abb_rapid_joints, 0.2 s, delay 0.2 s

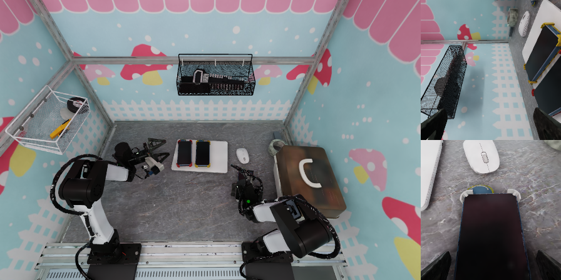R joints 23 81 11 26 24 21, 288 -258 23, 76 -12 -64, -15 -99 1, 99. L joints -3 110 45 65 63 90, 413 135 173, 41 -91 -1, -2 1 -100, 100. Camera -115 -71 896, 63 -1 -78, -1 -100 1
T_ROB_R: MoveAbsJ [22.9,81.5,11.2,26.4,24.0,20.5], vmax, fine, tool0;
T_ROB_R: g_MoveTo 98.9;
T_ROB_L: MoveAbsJ [-3.0,110.5,45.2,64.6,63.0,90.4], vmax, fine, tool0;
T_ROB_L: g_MoveTo 99.7;

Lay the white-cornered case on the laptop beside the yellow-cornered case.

T_ROB_R: MoveAbsJ [22.4,84.9,10.6,31.0,22.6,20.0], vmax, fine, tool0;
T_ROB_R: g_MoveTo 99.8;
T_ROB_L: g_MoveTo 99.8;
